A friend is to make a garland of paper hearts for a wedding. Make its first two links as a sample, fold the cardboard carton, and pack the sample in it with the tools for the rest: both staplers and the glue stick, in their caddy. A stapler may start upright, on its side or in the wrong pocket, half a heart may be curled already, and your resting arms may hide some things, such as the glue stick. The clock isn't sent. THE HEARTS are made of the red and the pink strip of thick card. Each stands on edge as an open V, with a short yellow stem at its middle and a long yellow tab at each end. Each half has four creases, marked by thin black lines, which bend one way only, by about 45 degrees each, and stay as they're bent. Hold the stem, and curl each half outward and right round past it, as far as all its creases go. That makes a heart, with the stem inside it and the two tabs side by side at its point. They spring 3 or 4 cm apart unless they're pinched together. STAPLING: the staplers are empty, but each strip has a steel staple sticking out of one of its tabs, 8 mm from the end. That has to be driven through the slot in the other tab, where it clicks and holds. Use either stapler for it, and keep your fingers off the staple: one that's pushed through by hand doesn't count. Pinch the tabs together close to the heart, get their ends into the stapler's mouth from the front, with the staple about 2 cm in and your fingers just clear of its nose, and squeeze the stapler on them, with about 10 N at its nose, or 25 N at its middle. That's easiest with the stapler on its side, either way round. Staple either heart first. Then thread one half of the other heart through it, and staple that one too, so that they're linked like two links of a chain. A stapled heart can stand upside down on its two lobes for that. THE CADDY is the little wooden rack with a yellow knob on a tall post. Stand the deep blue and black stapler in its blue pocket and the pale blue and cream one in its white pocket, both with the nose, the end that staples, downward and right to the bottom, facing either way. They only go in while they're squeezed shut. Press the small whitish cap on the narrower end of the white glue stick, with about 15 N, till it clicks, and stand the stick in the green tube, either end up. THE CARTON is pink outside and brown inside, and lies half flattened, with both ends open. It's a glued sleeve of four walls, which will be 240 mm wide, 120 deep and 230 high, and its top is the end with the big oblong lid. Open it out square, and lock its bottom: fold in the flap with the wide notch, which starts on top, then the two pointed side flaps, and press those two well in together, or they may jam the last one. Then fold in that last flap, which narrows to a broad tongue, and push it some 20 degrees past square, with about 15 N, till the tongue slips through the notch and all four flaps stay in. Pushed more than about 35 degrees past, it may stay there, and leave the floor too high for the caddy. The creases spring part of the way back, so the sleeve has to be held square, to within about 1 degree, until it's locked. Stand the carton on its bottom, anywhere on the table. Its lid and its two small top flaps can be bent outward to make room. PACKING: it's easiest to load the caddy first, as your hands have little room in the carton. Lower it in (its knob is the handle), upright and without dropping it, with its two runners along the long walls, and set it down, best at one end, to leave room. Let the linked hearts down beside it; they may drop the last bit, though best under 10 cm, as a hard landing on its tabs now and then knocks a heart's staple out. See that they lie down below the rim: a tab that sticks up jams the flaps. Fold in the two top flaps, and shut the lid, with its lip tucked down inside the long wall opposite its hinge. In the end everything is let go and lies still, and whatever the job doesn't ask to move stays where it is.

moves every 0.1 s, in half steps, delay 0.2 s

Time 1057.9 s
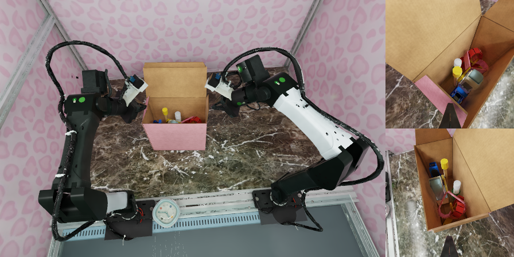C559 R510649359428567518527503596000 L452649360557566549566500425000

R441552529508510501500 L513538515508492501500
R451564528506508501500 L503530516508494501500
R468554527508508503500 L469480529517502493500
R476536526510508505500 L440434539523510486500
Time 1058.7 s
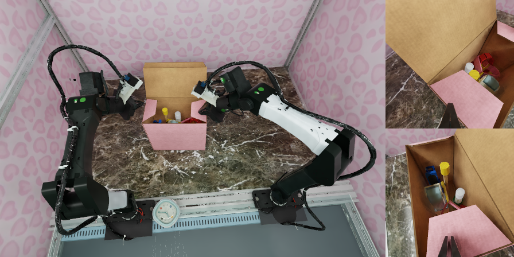C559 R501658360426565520528503596009 L445650369560558555568500426000

R548422480484498551508 L494464572524546472500
R530446478472496548500 L503470583522542474500
R514468477458494543500 L517476586518534477500
R506476476450496542500 L524478588516526481500
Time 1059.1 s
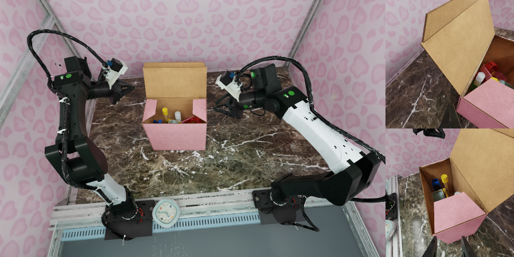C559 R514645358415548521532515594030 L438645383576545547553500415000

R496480476442498541500 L546480572511520485500
R492484475436500539500 L565480558507518487500
R490484477434500539505 L575468515505512490500
R490486481432502538505 L574454480505508490500
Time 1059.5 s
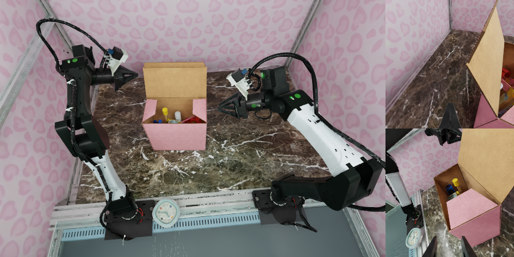C559 R517643354407536510527546585030 L440645399583538541543503410000

R491486483432502538500 L562450453505504492500
R491482485434504539500 L553436438508502495500
R493476489434504539500 L535428423512500497500
R493474491437506537500 L524434408510502499500
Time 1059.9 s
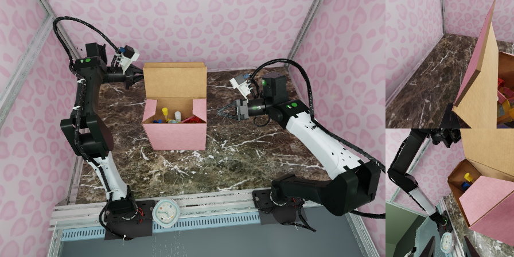C559 R516645350402522501518578560034 L450644397586536537540499408000

R494470495449506532500 L519454399503500506500
R494468499461506529500 L515470397499498514500
R491478507476504520500 L516480407494492526500
R490494517487504511500 L517482419493488538500
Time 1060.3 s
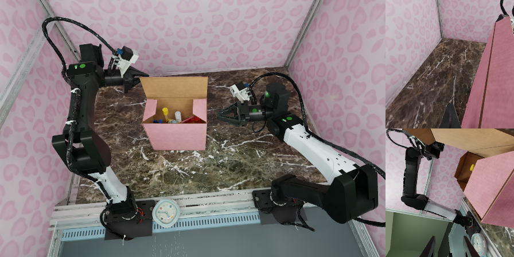C559 R515646347400508499507596528034 L453636385585535539541502409000

R492498517495502506500 L520504427486488543500
R493502515 L518522431478486544500
R495498510504504504500 L512546435470482544500
R495494508508504505500 L505560438466480545500
